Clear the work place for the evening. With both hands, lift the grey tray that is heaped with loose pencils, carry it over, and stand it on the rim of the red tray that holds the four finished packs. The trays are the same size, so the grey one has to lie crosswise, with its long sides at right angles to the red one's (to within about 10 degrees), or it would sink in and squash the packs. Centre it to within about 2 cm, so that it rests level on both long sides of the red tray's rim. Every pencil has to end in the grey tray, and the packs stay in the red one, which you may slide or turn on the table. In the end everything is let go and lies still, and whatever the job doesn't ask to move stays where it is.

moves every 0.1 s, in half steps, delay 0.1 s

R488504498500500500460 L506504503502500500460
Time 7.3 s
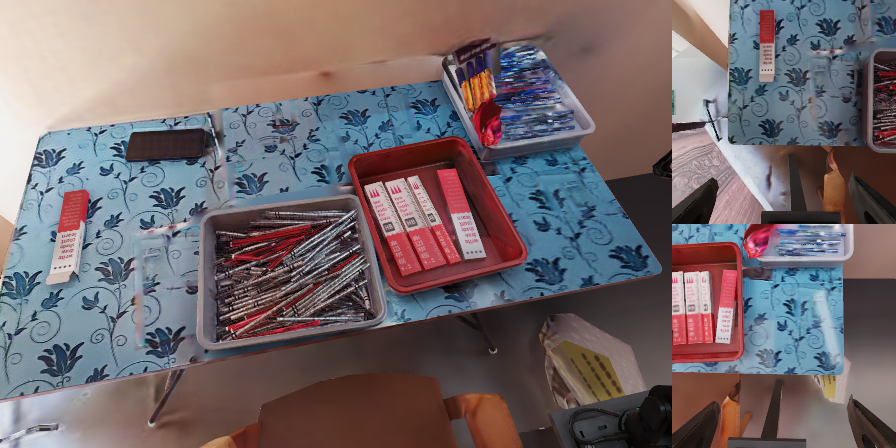C559 R617603334489588547598501520092 L398603290490588546598501519092

R476506497502500502460 L511506506502500498460
R452514494501502504460 L521510511506500499460
R437514488503504504476 L530510516512500500475
R428512482505508505487 L536512515512498498487
R428512480507512507500 L537512511514496498500
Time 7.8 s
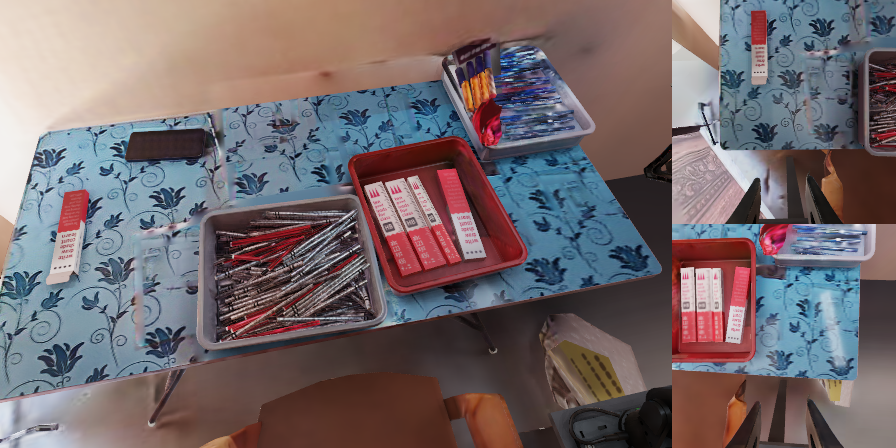C559 R608607334486588546597503524030 L402607293492588547599500516030

R430514483507514507500 L537512511514496498500
R432516483505516507500 L537514511512496498500
R433518485505516507500 L537514513513494496500
R435518485507516507500 L535514513513494496500
R435516485507516507500 L535516513513494496500
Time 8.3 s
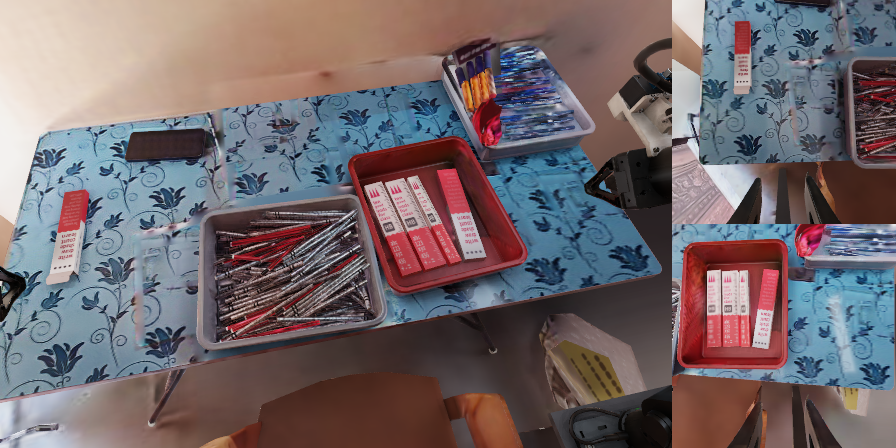C559 R590612331483586548597505524029 L410612297494584554599497515029

R437516486507516509500 L535516513514494498500
R437516488507516509500 L533516512514494498500
R435522489505516507500 L531516510512494498500
R433526491505514505500 L531516512513494496500
R432532495503514504500 L531518512515494496500
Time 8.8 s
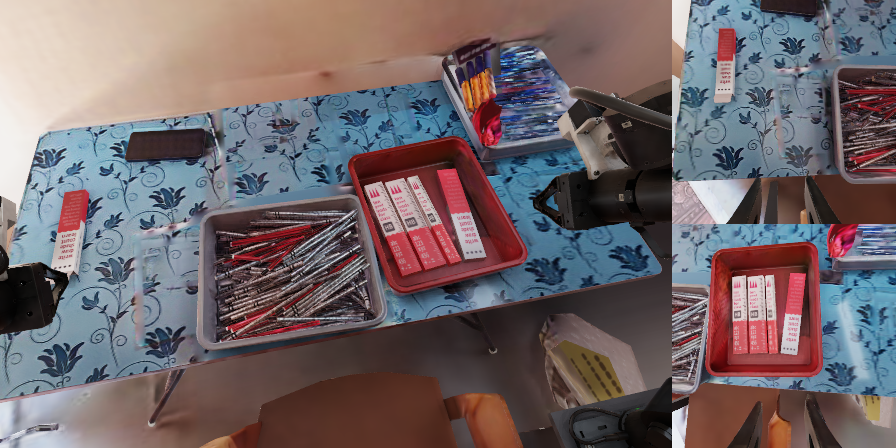C559 R573616328480583552597509523029 L418617300496580560599494515029

R434534493503514504500 L531518512515494496500
R434532493505514505500 L531520512513494496500
R434532493505514505500 L531520512512494498500
R434532495505514505500 L531522512514496498500
R434536495503514504500 L531520512515496496500
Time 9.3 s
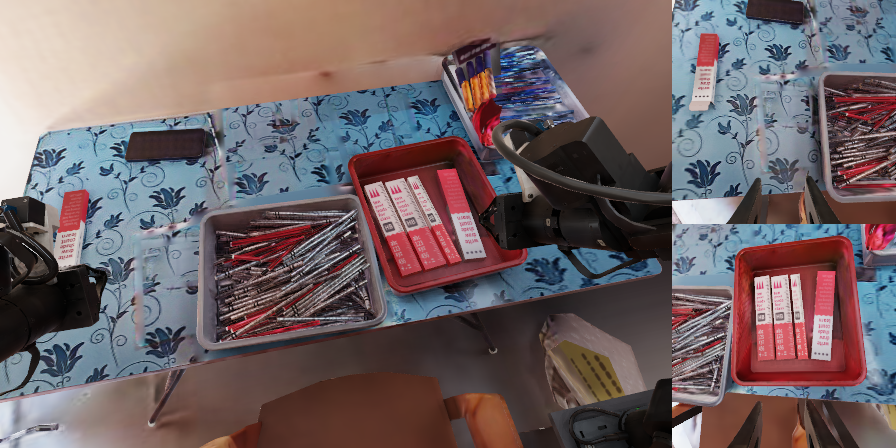C559 R557622326478581554597513521029 L426624304497575566599491514029

R434536493503512504500 L529520512515494496500
R432536493505512505500 L528522514515494496500
R432534493507512505500 L528526514515494496500
R432534493507510505500 L527528512512494498500
R432534495507510505500 L527530512512494498500
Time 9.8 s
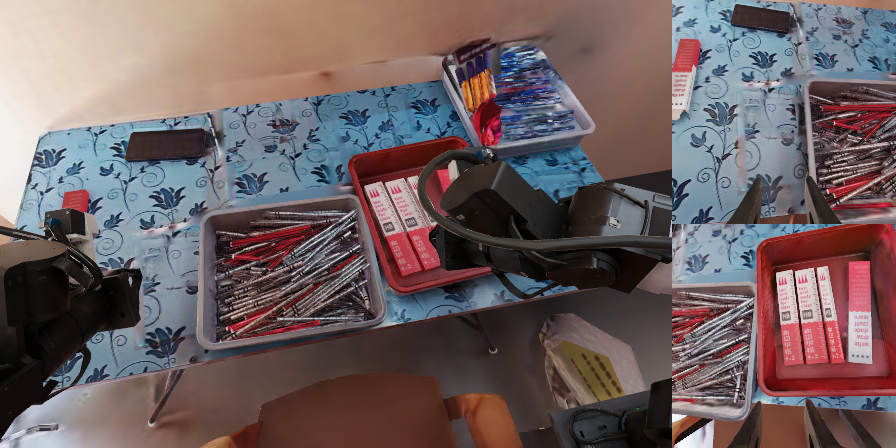C559 R541631323477580555597515519029 L433631308499569572599488512029

R432532497507510507500 L526532514512494498500
R430530497507510507500 L526538514512496498500
R428524499509510509500 L524546513510496497500
R424520498511510511500 L524550513510496497500
R428522499511508511500 L525552511508496497500
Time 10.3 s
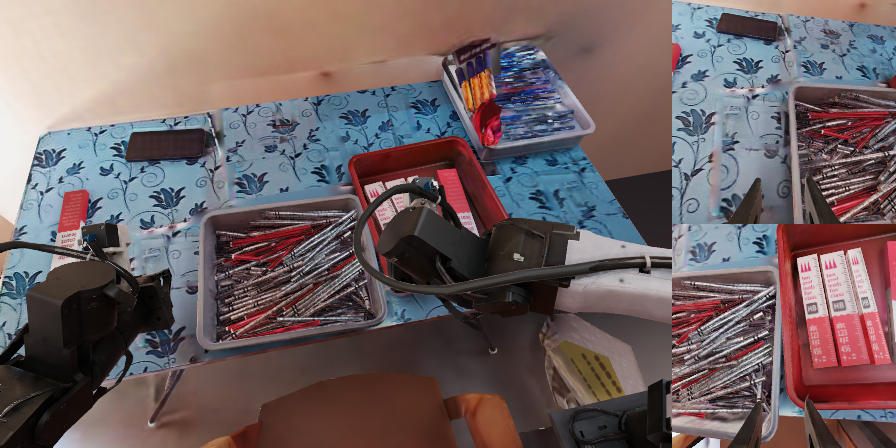C559 R527642321477579557597516517029 L440638312501561579598484511029

R436522500509508511500 L521550509508496497500
R451514502509508509500 L513536506506496499500
R459508503507508507500 L509532505504496501500
R461504503507506507500 L509526505
R461502503507506507500 L507526505502496500500
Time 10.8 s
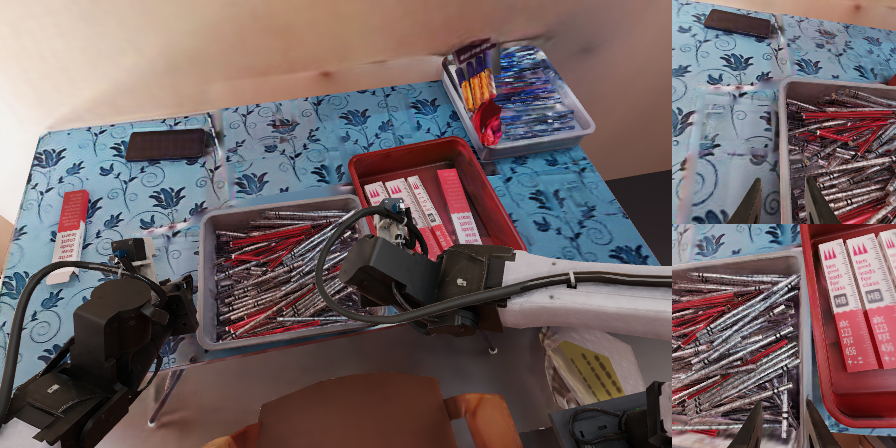C559 R518650320477578559597518516029 L444647314502556583598483510029

R466502502505504507500 L508524503
R469498502505504507500 L506518503502496498500
R475492505507504507500 L504510503
R477492503507504507500 L502510502
R477494503505504505500 L504510503
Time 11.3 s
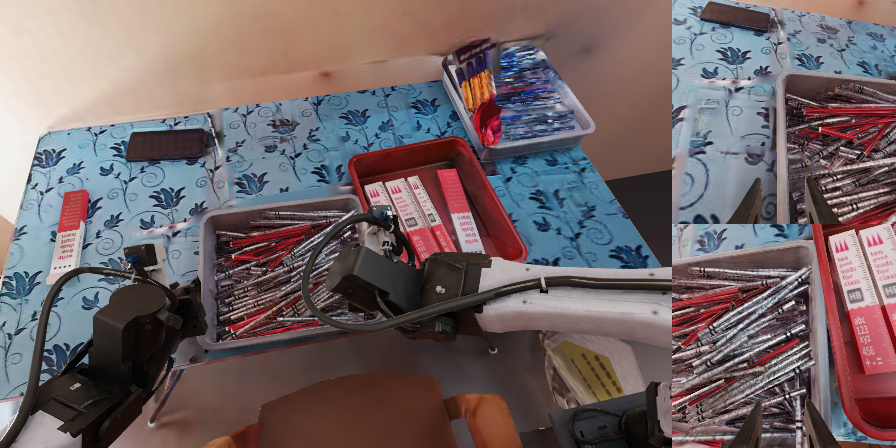C559 R514654319476577559597518515029 L445651314501556583598482511029

R478498501505504505500 L506514501
R475500503505502505500 L506514501
R478496501505502505500 L504510501
R482492502505502505500 L502504500
R484488502505504505500
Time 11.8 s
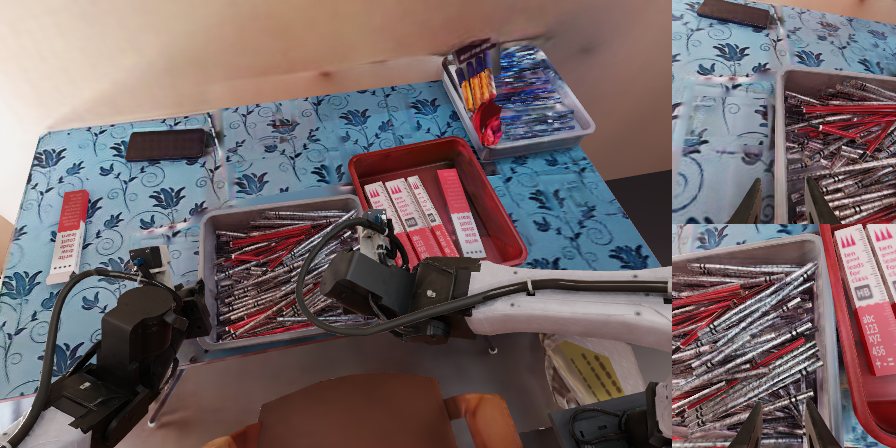C559 R513656319476577559597518515029 L446654315501556583598482511029

R484484502505504505500
R485484504505504505500
R486486502505502505500
R488486502506502503500
R488488502506502503500
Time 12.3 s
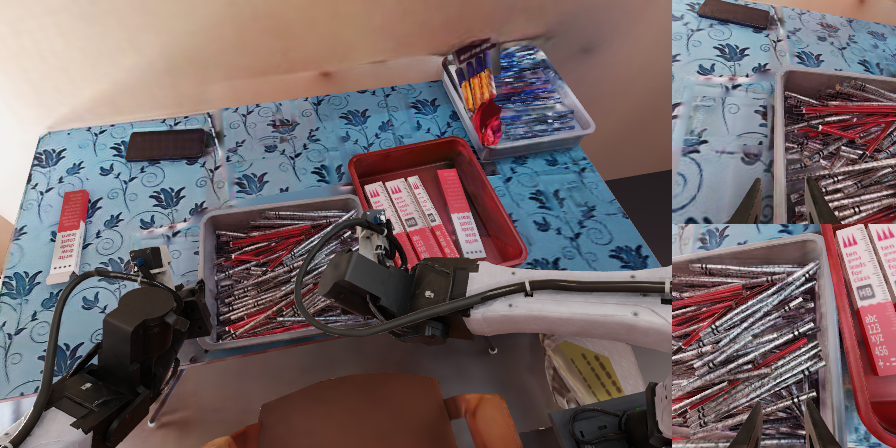C559 R512656319476577559597519515029 L446654315501556583598482511029

R488486502506502503500
R488486502506502503500
R488486502506502503500
R488486502506502503500
R488486502506502503500
R492490503
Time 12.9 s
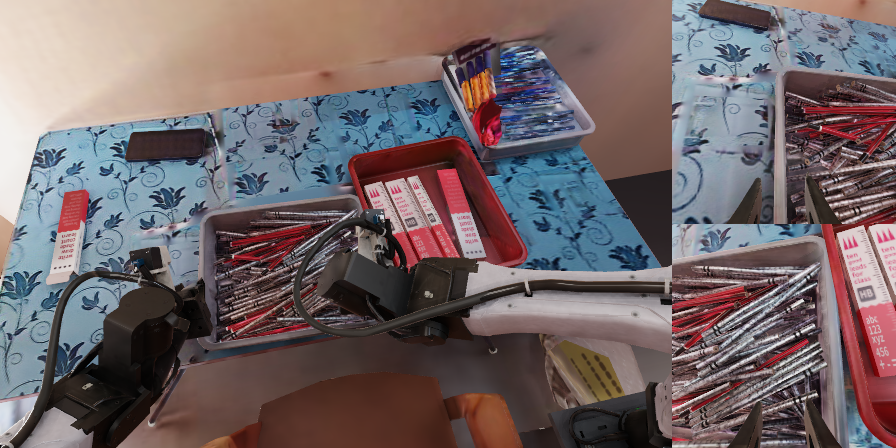C559 R511655319476576560597519515029 L446654315500555583598482512029

R496494501
hold
hold
hold
L506518499496500503500
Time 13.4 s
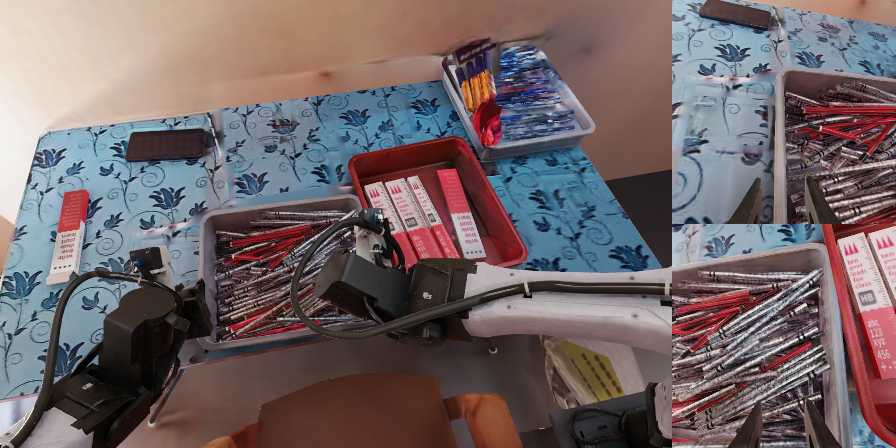C559 R511654320476575561597520515029 L446654315500555583598482512029

L510534497491500505500
L506532497491500505500
L502526498494498503500
L500522500496498501500
L500526498494498503500
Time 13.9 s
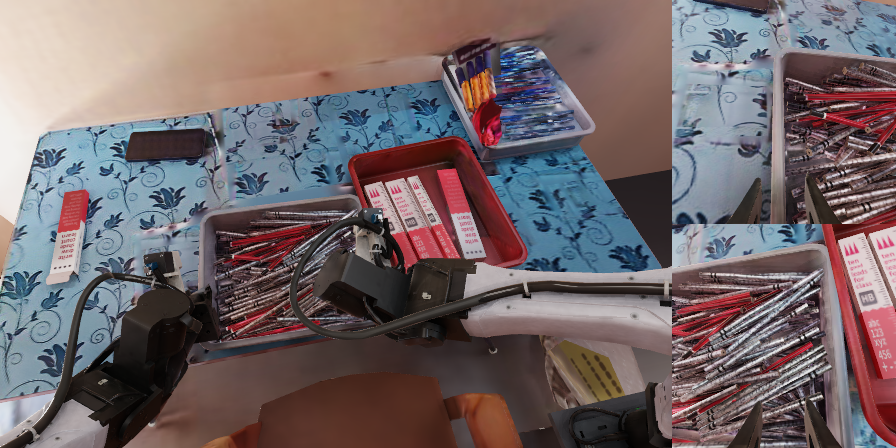C559 R511654320475575562597520514029 L448659314499560580598485512029

L498518498494498501500
L498514498496498501500
L498512500496498501500
L496516497496498503500
L498516498496498503500
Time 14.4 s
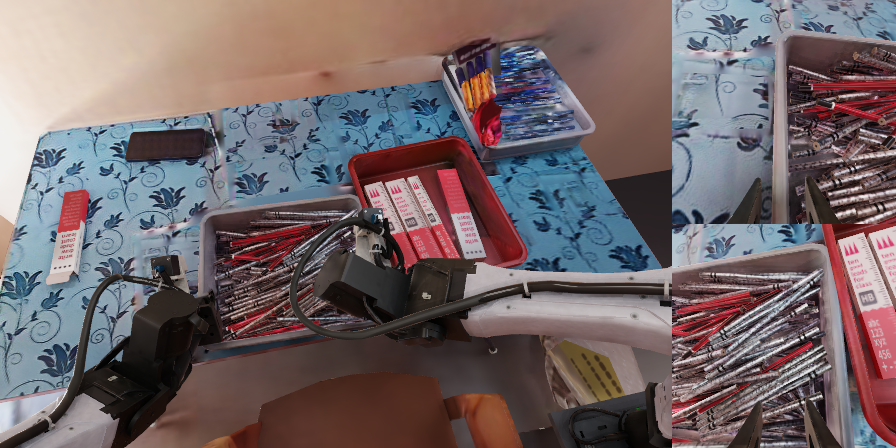C559 R511654320476575562597520514029 L448664313498563578598487513029

L498516498496498503500
L498512500
L498506502
hold
hold
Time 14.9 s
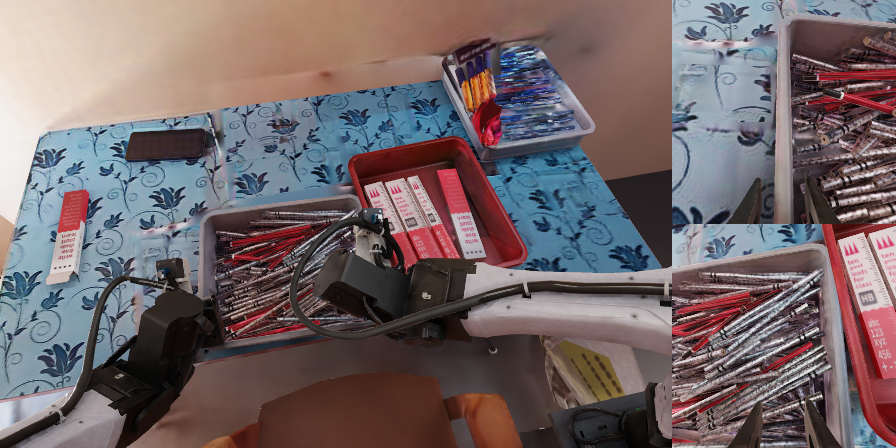C559 R511654320476575562597520514029 L448666313497565576598489514029

hold
L498498502500500500472
L498498502500500500472
L498498502500500500492
hold
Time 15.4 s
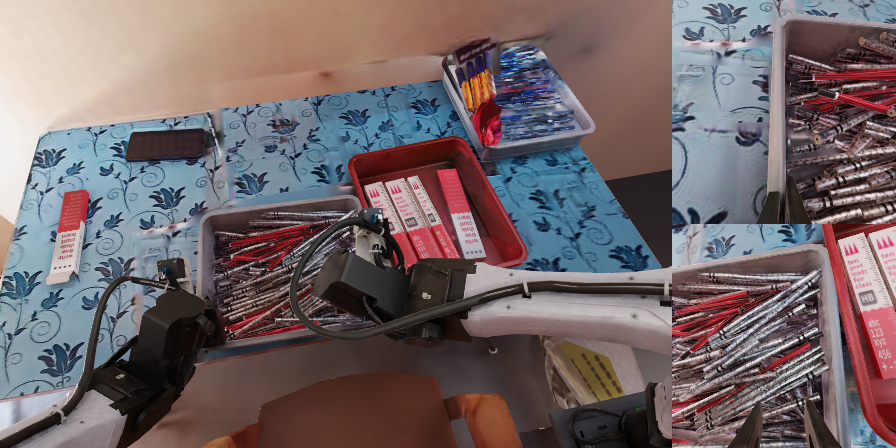C559 R511654319476575562597520514029 L448666313497564577599489513004

hold
hold
L488498496
L479498493
L469500492
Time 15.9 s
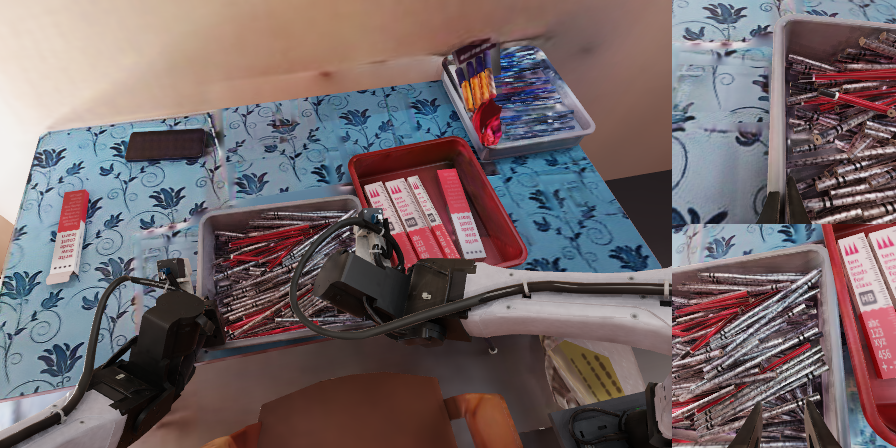C559 R511654319476575562597520514029 L448666313497564577599489513004

L465500491
L469500492
L474500495
L474498495
L472498494
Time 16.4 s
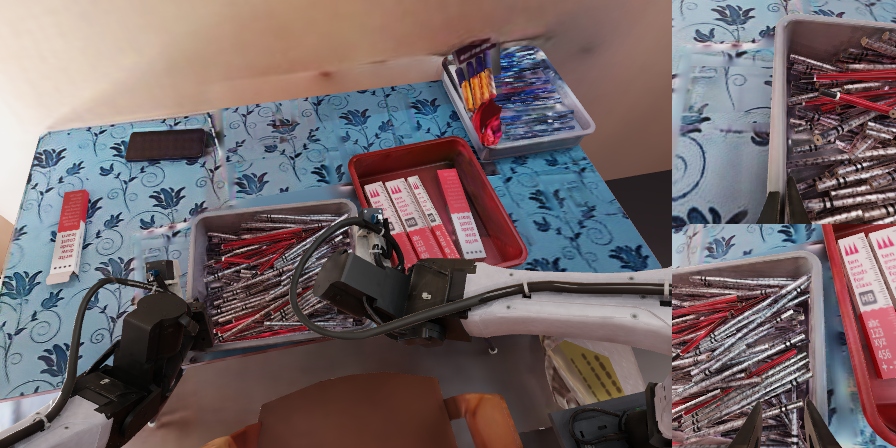C559 R511654319476575562597520514029 L444666312497564576599490512004

L471498494
L472500494
L478500495
L482498496
L487498494
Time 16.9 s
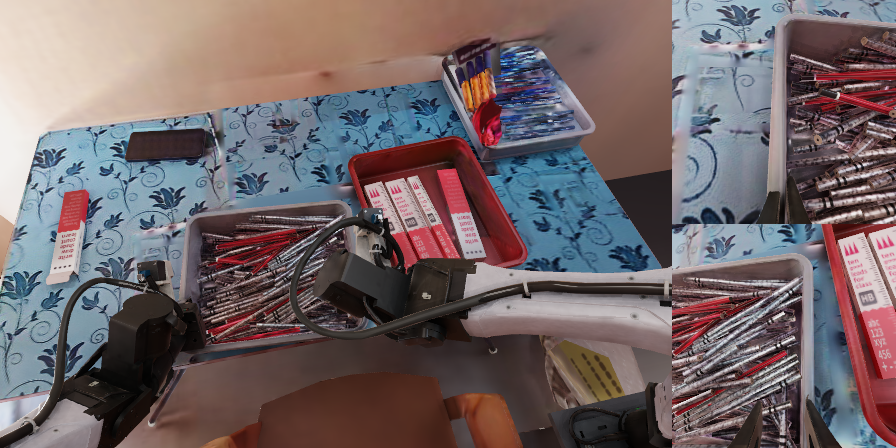C559 R511654319476575562597520514029 L441666312498565576599490511004

L487498494500494498498
L486498496500494498498
L486498496500494498498
L486498496500494498498
L486498496500494498498
L486498496500494498498
L488498496
L490498497
L494498499
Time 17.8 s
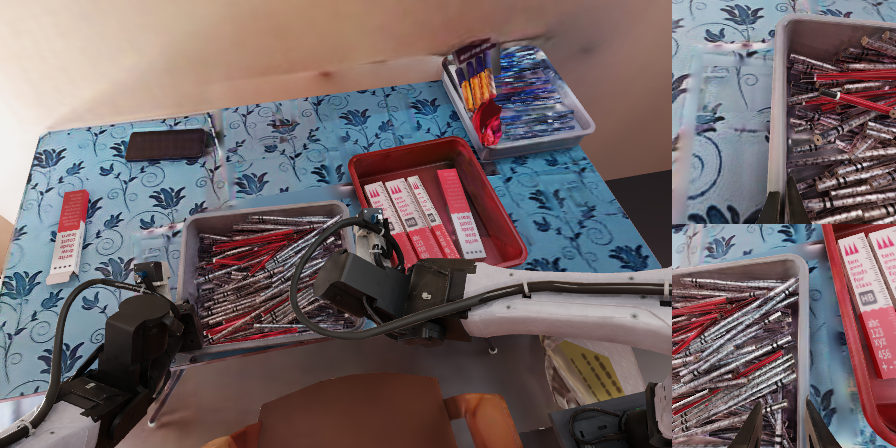C559 R511654319476575562597520514029 L440666311497565576599490512004

L496498499
L496498499
L496498499
L496498499
L496498499
L496498499
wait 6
R501504492
R502508482498502498500
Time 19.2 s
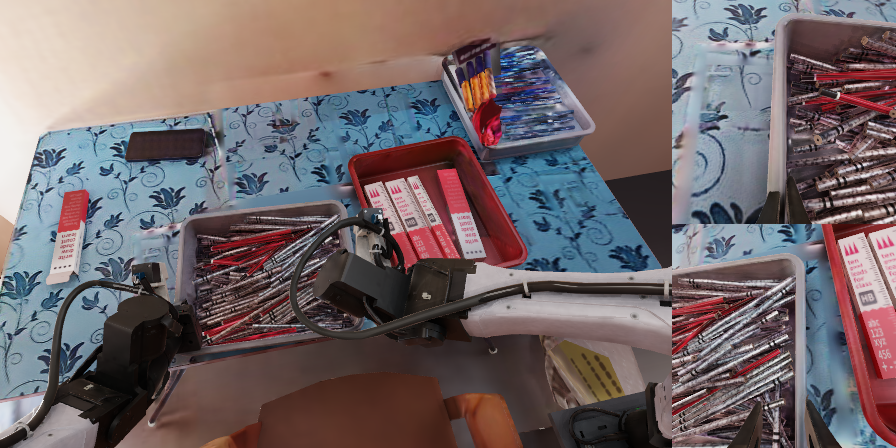C559 R511654319476575562597520514029 L439666311497565576599490513004

R505526480497504496500
R506540487497506496500
R506536497496506497500
R510536499497504496500
R510536499499502494500
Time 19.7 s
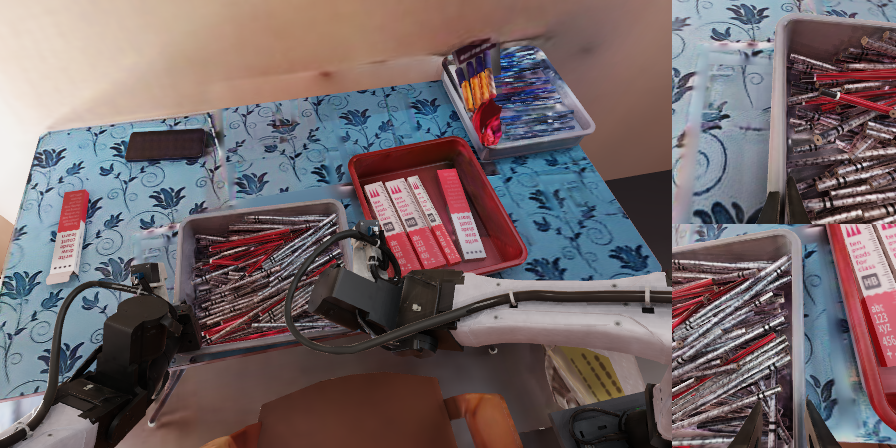C559 R510658317478577560598517513029 L439666311496565576599490514004

R510540499499502494500
R512536500499502494500
R514532498497502494500
R516532498497502492500
R516534498497502492500
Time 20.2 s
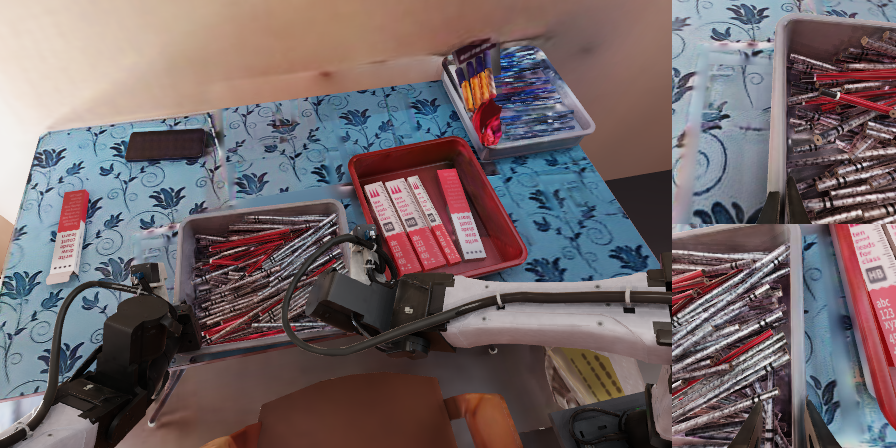C559 R510662317480577560598516513029 L439666311496565576599490514004

R516536498497502492500
R514534498497502492500
R514526498499502494500
R514520500
R512518498
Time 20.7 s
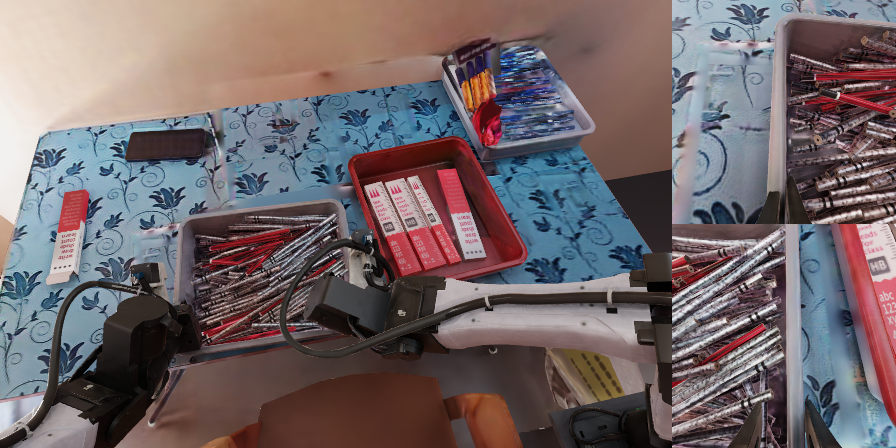C559 R511665317482578559598513513029 L439666311496565576599490514004

R512518498
R512516498
R514518498
R512518498
R512518498
R512518498
R512518498
R512518498
R512516498
R512516498
R511514495
R507514495
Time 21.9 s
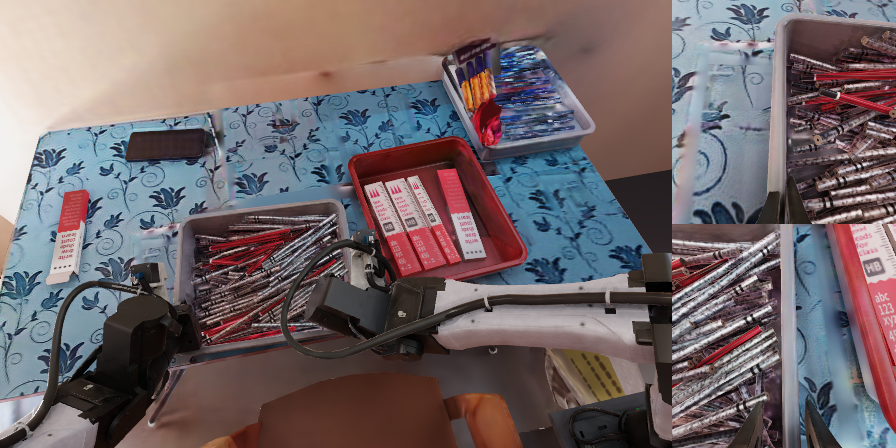C559 R511666317483578561599513511029 L439666311496565576599490514004

R507512495
R507512495
R505512495
R505512495
R505512495
R505512495
R505512495
R505512495
R505512495
R503506496
R498504498
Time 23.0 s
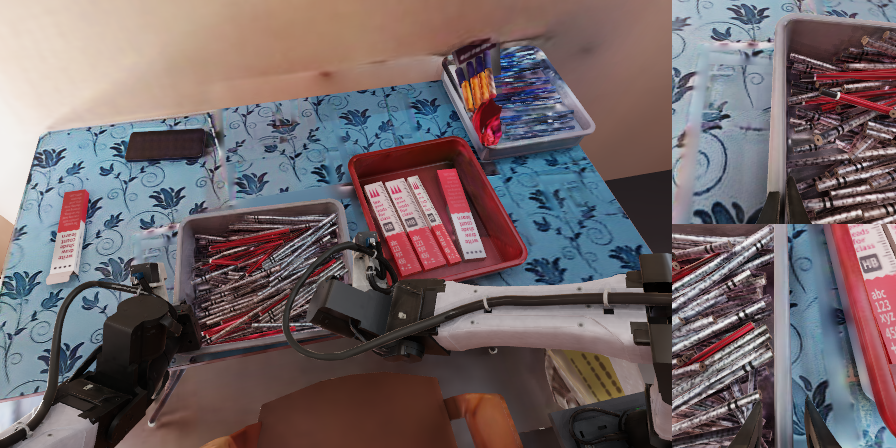C559 R512667317484578560599511511029 L439666311496565576598490514004

R498504498
R498502498496498499472
R498502498496498499472
R500498500500500500492
R502496502
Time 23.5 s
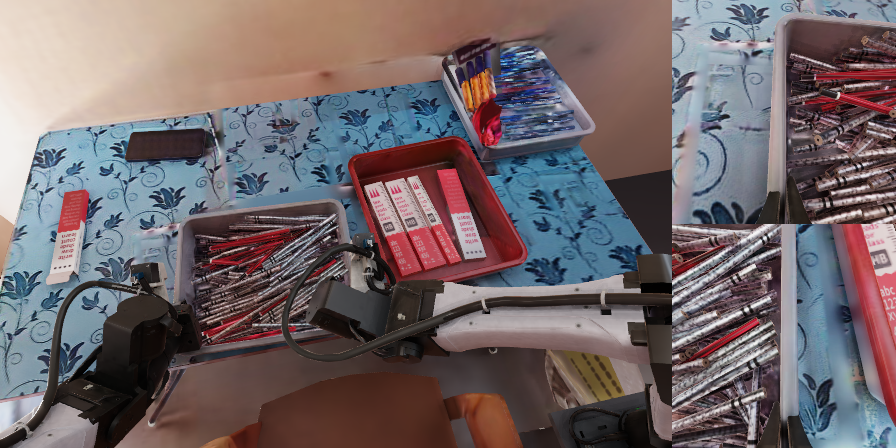C559 R512668316483579559598511514003 L439666311496565576599490514004

R504496503
R504496503
R504486503 L500490502
R504476503 L500480502
R502454502 L502456502
R501432504 L502434502
R501408508501504504498 L501410506506500499498
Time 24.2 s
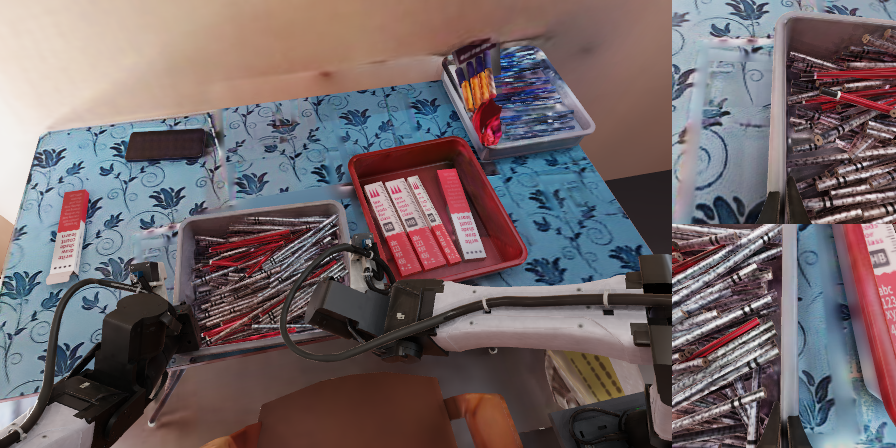C559 R512667315484580558599510514003 L439665310496568573598490514004

R502388514505504507498 L504388515512502500498
R503372523511504508498 L505370525518502500498
R504354531517504508498 L506354535524502501498
R505342537521504509498 L509342539528502502498
R505340539523502509498 L509336539530502504498
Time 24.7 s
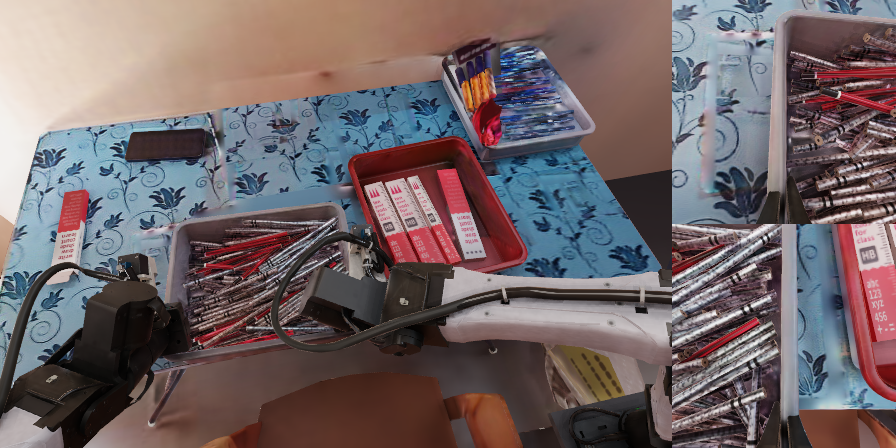C559 R512657312486585550599509513003 L439656306497574567598490515004

R509340541523502511498 L513338538530500504498
R513340540523500511498 L517338537530500504498
R523350543523500511498 L525348538530498504498
R531358544523498511498 L535358539530498504498
R544382548521498511498 L549382541528498502498
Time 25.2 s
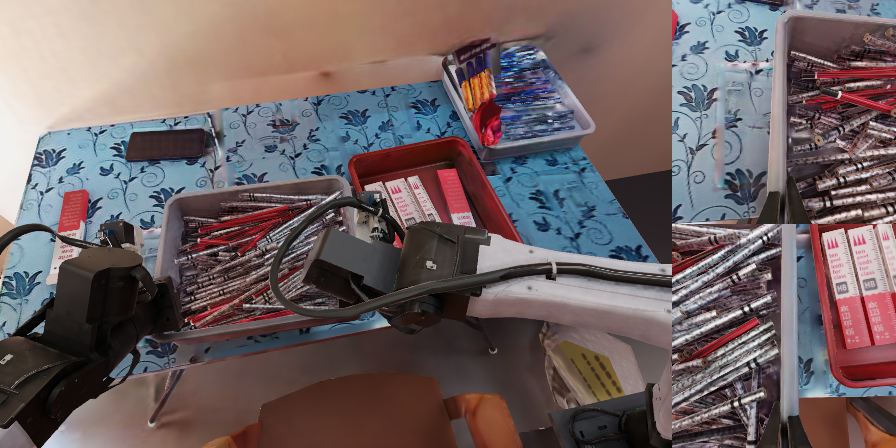C559 R514640314486585552599509513003 L441640309497574568598490516004

R558400550519498511498 L563404546526498501498
R572422550515498508498 L575422546524498503498
R578434549513498508498 L581432545522498503498
R578440549513496510498 L583436543520498505498
R579442547513496510498 L583436541520498505498
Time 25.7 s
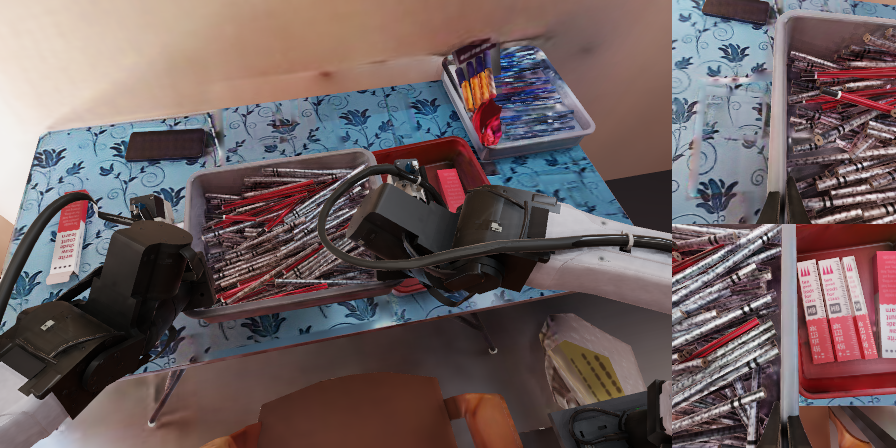C559 R526634322486583554599507515003 L454634315496572570598488517004

R581442547513496510498 L583436541522496505498
R581440547513496510498 L584436539522496505498
R581440547513496510498 L584436539522496505498
R579440547513496510498 L584436539522496505498
R579442545513496510498 L582436539522496505498
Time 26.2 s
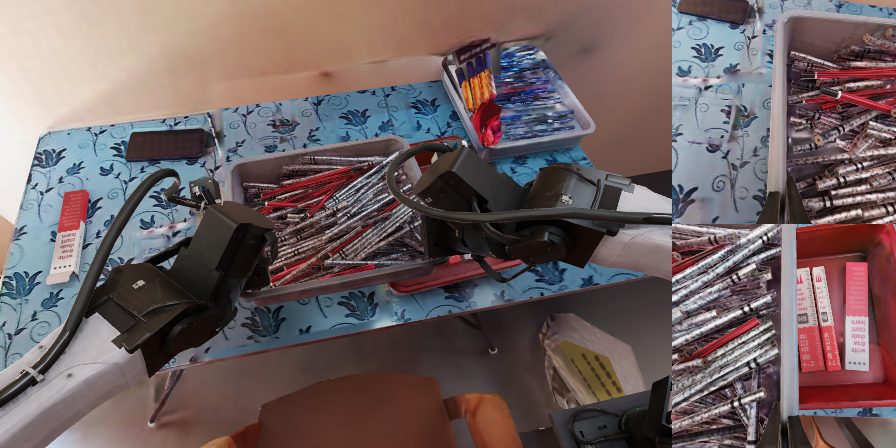C559 R542633329484584553598507518003 L470634321495572569597488520004

R579442545515494512498 L582436537521496507498
R579442545515494512498 L582436537521496507498
R579442543515494510498 L582436537523496507498
R577442542515496510498 L582438535524496505498
R575442542515494510498 L580438535521496507498
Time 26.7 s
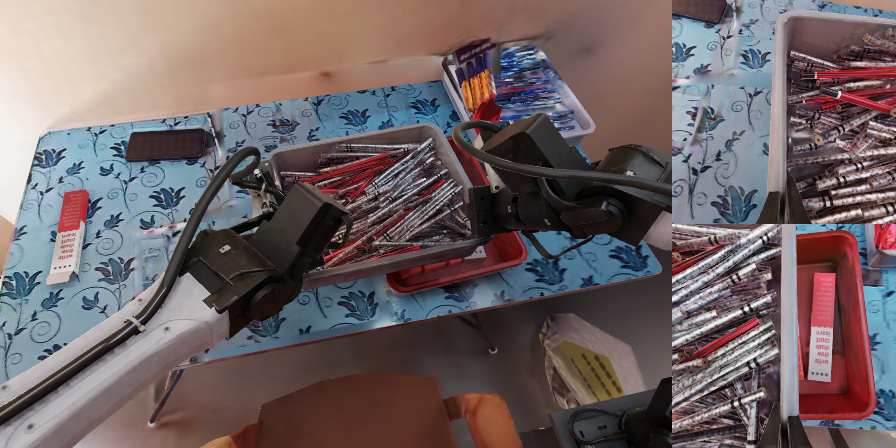C559 R558633337483584552598508520003 L486634327493572569597488522004

R575448542515494512498 L578442534521496507498
R573452540515496510498 L578446534523496507498
R568460535515496510498 L573458532523496507498
R558464532517496510498 L563462526523496507498
R545464526517496512498 L549460523523496507498
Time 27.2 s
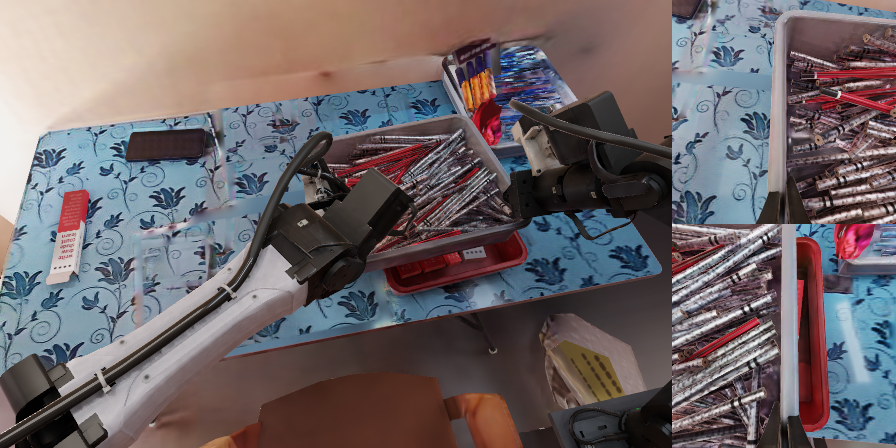C559 R574635345482584551597508522003 L502636333492573568596488524004

R536462521515498512498 L538458517523498507498
R528458518517498512498 L530454516523498507498
R522456517517498512498 L524450515523498509498
R520454515517500512498 L520448515523498509498
R516452514517500510498 L519448513523498509498
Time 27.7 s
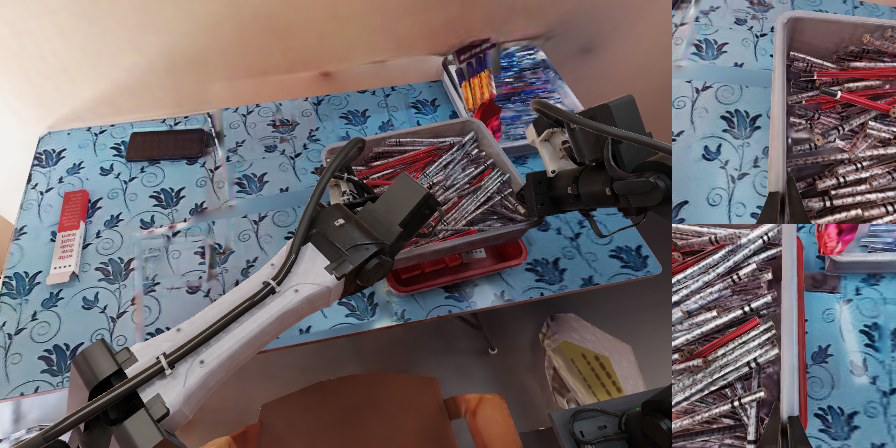C559 R581640348481584550597508523003 L509641335492573568596488525004

R511448511517500510498 L511444509523498509498
R509448511517500510498 L511444509523498509498
R510450513517500510498 L511446511523498509498
R512452514517500510498 L514450514523498509498
R510452513517500510498 L513448512523498509498
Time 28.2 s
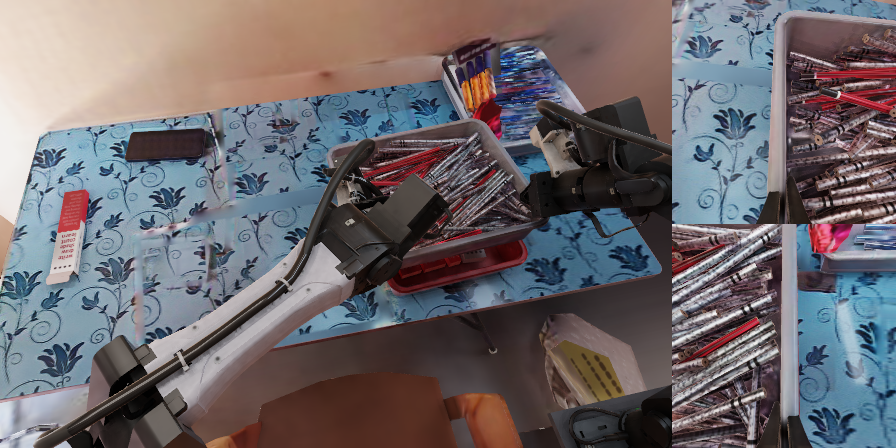C559 R583641349481584550597508523003 L511642336491573568596488525004

R507448511517500510498 L507446509523498509498
R501444510517500510498 L503442508523498509498
R501442510517500510498 L501440508523498509498
R501442510517500510498 L501440508523498509498
R501442510517500510498 L501440508523498509498
R501442510517500510498 L501440508523498509498
R501442510517500510498 L501440508523498509498
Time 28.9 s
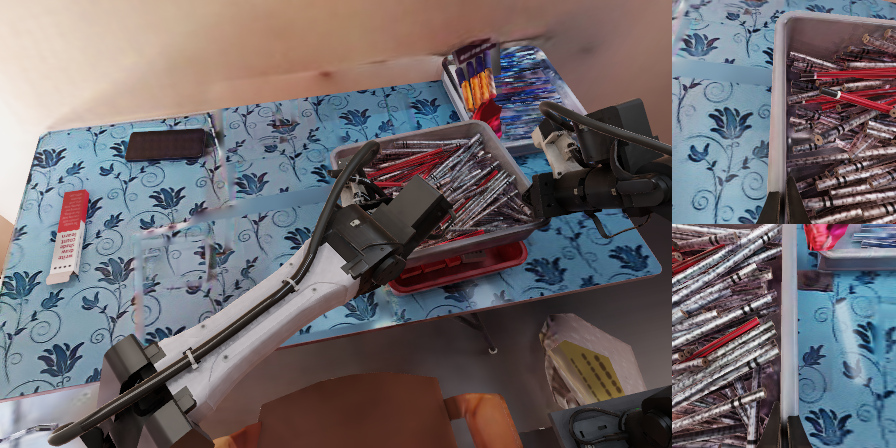C559 R585642349481584550597508523003 L513643336491572568596488525004

R499448508515500510498 L499444508521498509498
R495462507511500509498 L495458507517498508498
R491474507507500509498 L493472505511498508498
R489482505503500508498 L491478505509498507498
R491482505503500508498 L491478505509500507498
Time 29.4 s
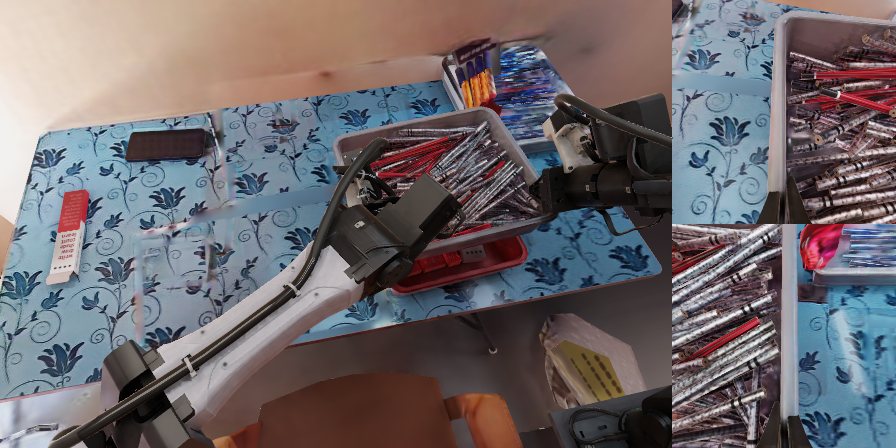C559 R586638350480581555597508524003 L514638337491568573596488524004

R492482503503500508498 L492480503509500507498
R492482503503500508498 L492480503509500507498
R492482503503500508498 L492482503507498507498
R490484503503500508498 L490484501507498507498
R490484503503500508498 L492482501507498505498
R490484503503500506498 L492484503507498507498
R490484503503500506498 L492484501507498507498
R490484503503500506498 L492484503507498505498
R490484503503500506498 L492484501507498505498
R490484503503500506498 L492484501507498507498
R492484503503500506498 L492484501507498505498
R492486503501500506498 L492484501505498505498
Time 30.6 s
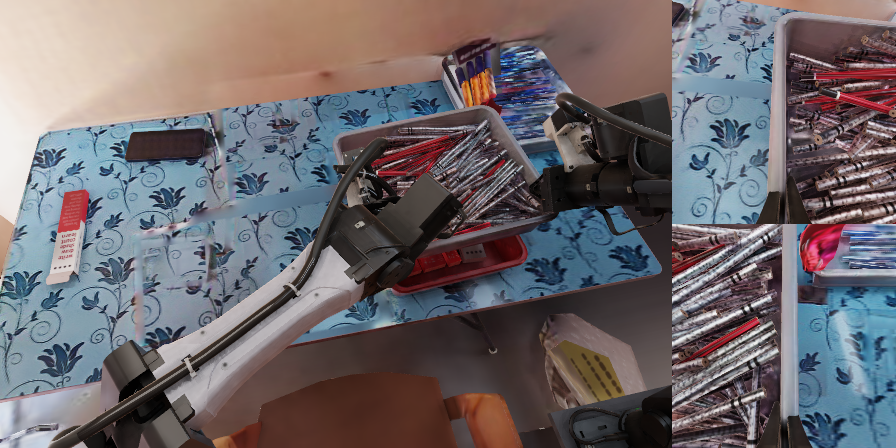C559 R586637350480581555597508524003 L514638337490567573596488524004

R492486503501500506498 L492484501505500505498
R498492502501500506498 L498490502505500505498
R504498503 L504498501503498506498
R508516501497500506498 L508512501503498506498
R512532500496500503498 L512530502501500506498
R513552496492500501498 L512550498497500508498
R511562493490500501498 L511562495495500507498
R507564493488500498498 L507562495493500507498
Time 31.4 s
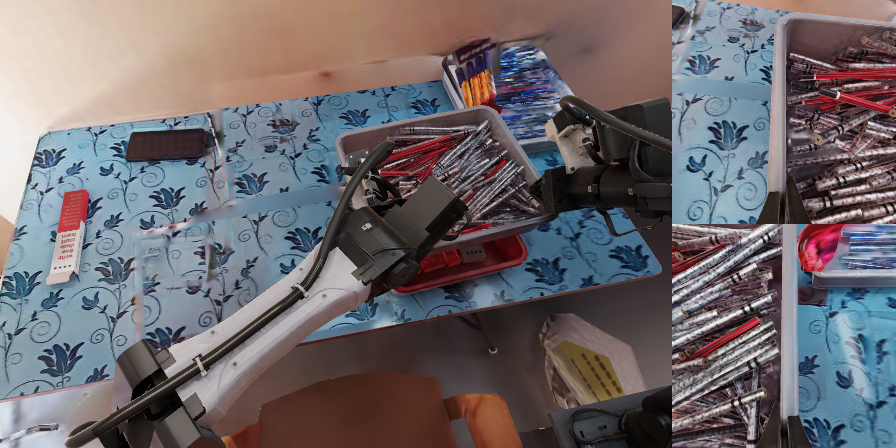C559 R587640351478580556596510524003 L515639338489566574596489524004

R505562495488500498498 L503564496493500507498
R501562494488500498498 L499564494493500507498
R499564494488500498498 L499564494493500507498
R499556492488500498498 L497556492493500507498
R499552492488500498498 L497552494495500507498
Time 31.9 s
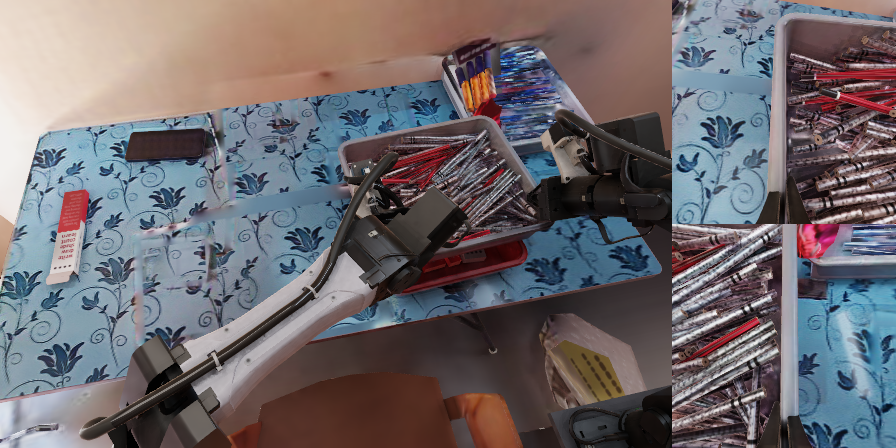C559 R588646351478580555597510524003 L516645338488567574596490524004

R499550492490500497498 L497552494495500507498
R499552492490500499498 L497552492495500507498
R501554492488500498498 L495552491495500507498
R501552492490500497498 L495552491495500507498
R499550490490500499498 L495550491495500507498
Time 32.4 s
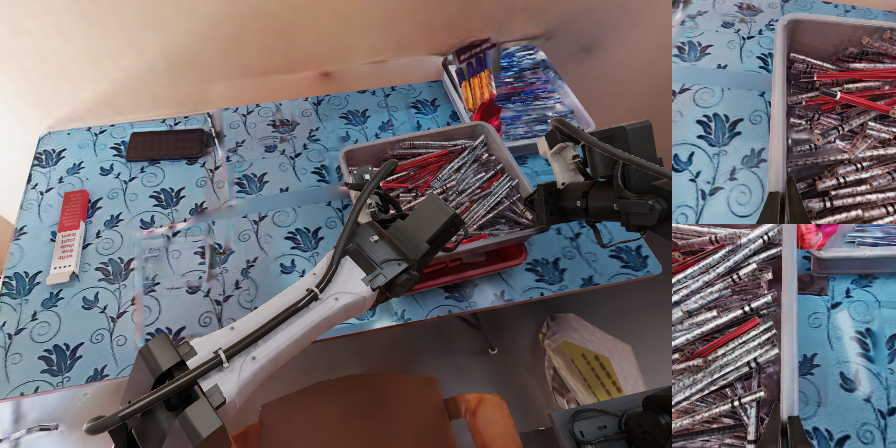C559 R588649351478580555597510524003 L516648338488567573596490525004

R499544490488502498498 L495544491495500507498
R501540490488500498498 L495540491495500507498
R501540490488500496498 L495540489493500507498
R499540490488500498498 L495540489493500507498
R499540490488500498498 L495540489493500505498
R499540490488500498498 L495540489493500505498
R499540490488500498498 L495540489493500507498
R500540488488500496498 L495540489493500507498
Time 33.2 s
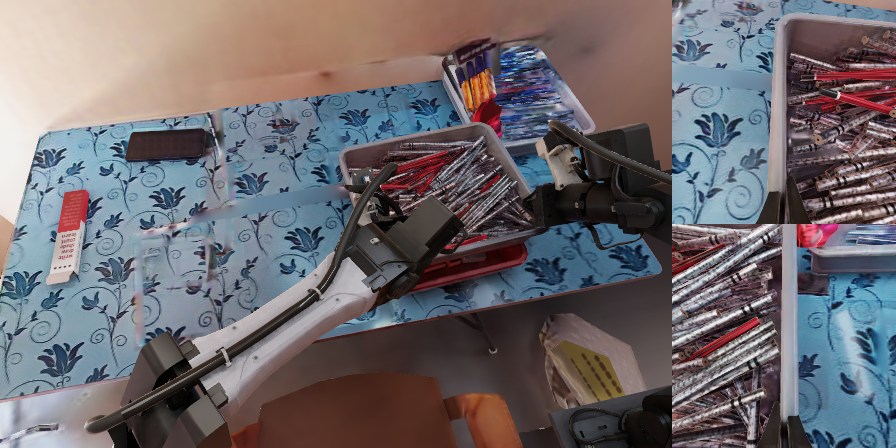C559 R588650351478580556596510524003 L516649339488566574596490525004

R502538488488502496498 L497540490493500505498
R504536486488502496498 L498540488493502505498
R504536484488502496498 L498540488493502505498
R504536484488502496498 L498540488493502505498
R504536482486502498498 L498538488491502505498
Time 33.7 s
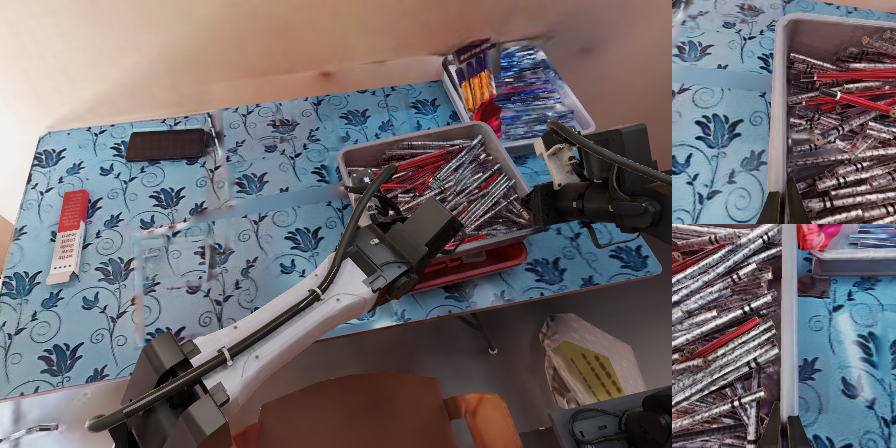C559 R588650352477580556596510525003 L516649339487566574596490525004

R504536482486502498498 L498536488491502505498
R502534482488502498498 L498536488491502505498
R502534482488502498498 L498536488491502505498
R504536482486502498498 L498536488491502505498
R504534482486502498498 L498536488491502505498
R502534482486502498498 L498536488491502505498
R502534482488502498498 L498534488491502505498
R502534482488502498498 L498534488491502505498
R502534482486502498498 L498532488491502505498
R502532482486502498498 L497532490491502505498
R502532482488502498498 L498532488491502505498
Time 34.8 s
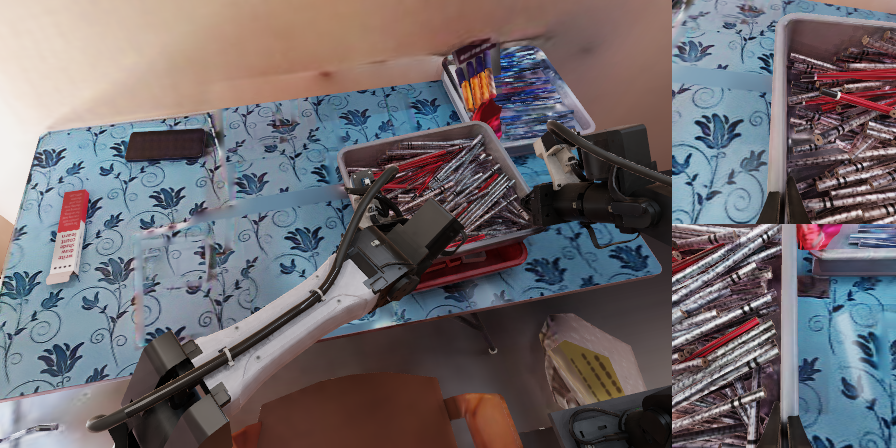C559 R588651352477580556596510525003 L516650339487565575596490526004

R502532482488502498498 L498532488491502505498
R502532482486502498518 L497532490491502505518
R502532482486502498518 L497532490491502505518
R506530485488502496512 L499528490491504505512
R508530485491500491500 L497528492491504507500
R510530485491498489500 L497526492491506507500
R510530485491498489500 L497526494491506507500
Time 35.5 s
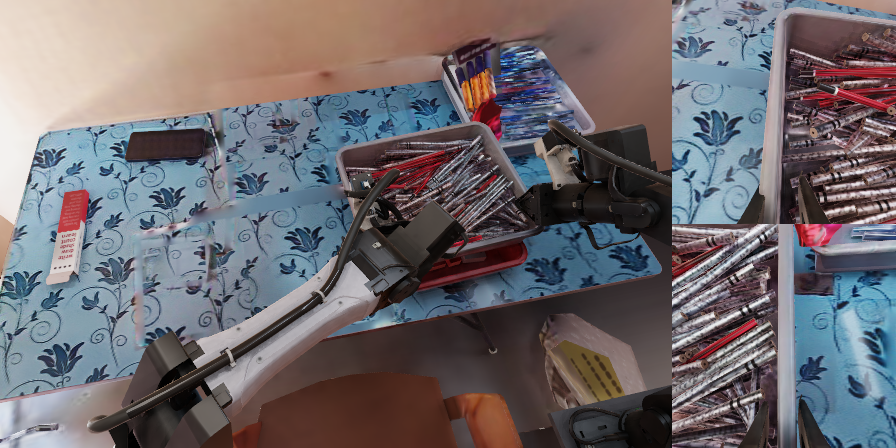C559 R587651352475580555596514523019 L516650338487565575596489527020

R510520485495498489500 L497516494493506507500
R510508485497498492500 L497502494495506505500
R510486485505498493500 L495480493498506502500
R510464485511498495500 L495456491500506498500
R514444482517498496500 L496432485503506494500
